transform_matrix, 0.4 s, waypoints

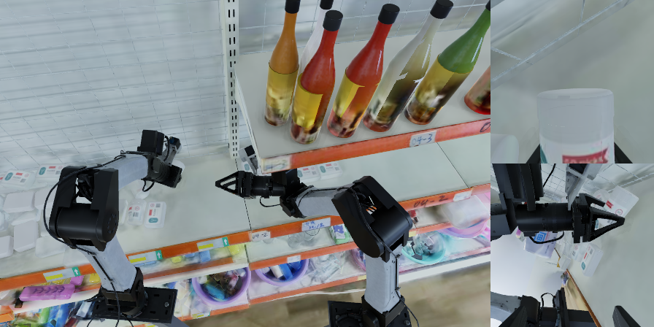R 307 103 132, 3 98 -18, 37 -18 -91, 73. L 384 286 30, 39 -12 -91, -28 -96 1, 47. Camera -112 27 885, 55 2 -83, 7 -100 2
right matrix: 0.928 0.371 0.032 0.307 0.037 -0.177 0.984 0.103 0.371 -0.912 -0.178 0.132; gripper: 0.073
left matrix: 0.877 -0.279 0.390 0.384 -0.252 -0.960 -0.121 0.286 0.408 0.008 -0.913 0.030; gripper: 0.047

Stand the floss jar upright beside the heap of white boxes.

right matrix: 0.931 0.342 -0.124 0.309 0.111 0.058 0.992 0.156 0.347 -0.938 0.016 0.151; gripper: 0.072
left matrix: 0.810 -0.345 0.474 0.348 -0.280 -0.938 -0.203 0.273 0.515 0.031 -0.857 0.097; gripper: 0.003
